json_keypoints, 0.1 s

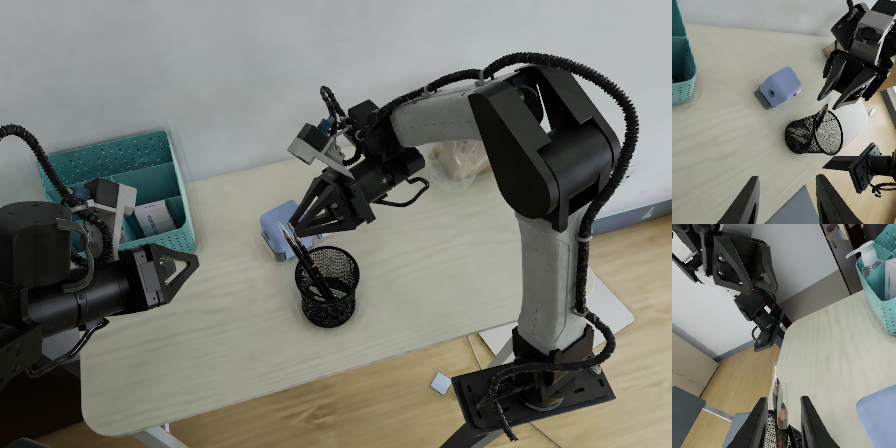R 257 -38 140, -35 92 -14, 79 21 -58, 24. L 205 120 189, 45 -66 -60, -33 -75 58, 40. Camera -122 2 740, 52 -13 -84, -23 -97 0
{"right": {"points": [299.3, -149.2, 157.4, 239.6, -42.9, 152.8, 274.3, -33.6, 127.4]}, "left": {"points": [150.7, 199.0, 260.4, 195.3, 97.4, 205.9, 215.0, 141.8, 171.6]}}

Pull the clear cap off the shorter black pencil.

{"right": {"points": [297.8, -147.0, 154.4, 237.4, -41.0, 149.7, 272.2, -31.5, 124.2]}, "left": {"points": [150.6, 199.1, 260.2, 195.0, 97.4, 205.7, 214.8, 142.1, 171.2]}}
